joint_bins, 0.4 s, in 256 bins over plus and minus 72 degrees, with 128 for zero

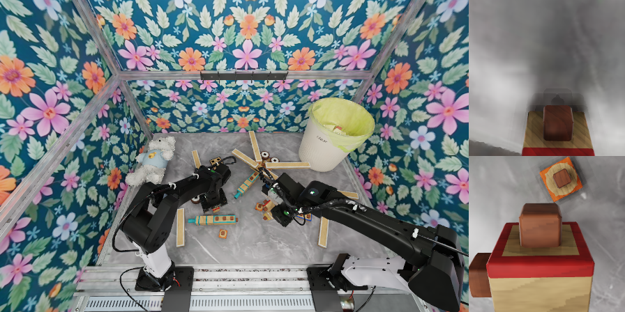R joints 46 77 60 -57 0 4, 196 -108 131, 16 18 -97, 66 -75 -3, 31. L joints -31 104 66 -52 0 -53, 265 149 37, -1 1 -100, 38 -92 -2, 57. Camera -46 62 799, 62 0 -78, 0 -100 0

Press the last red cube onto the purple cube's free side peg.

128 128 128 128 128 128 0 128 130 126 130 128 127 161
